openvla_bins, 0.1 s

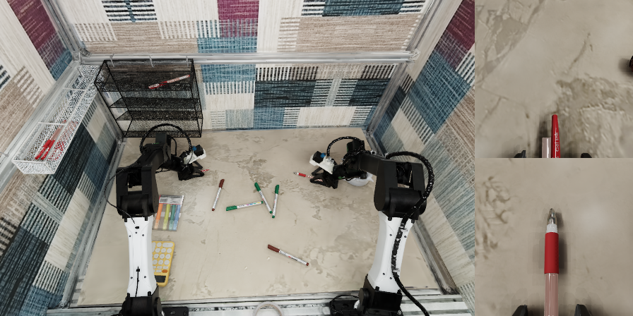R 309 77 1047, -68 23 69, 36 -73 59, 32. L -155 52 1073, 73 26 63, 27 74 -61, 35. Camera 880, -1 -63 -78

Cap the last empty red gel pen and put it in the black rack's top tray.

128 128 128 128 128 128 88 128 128 128 128 128 128 98
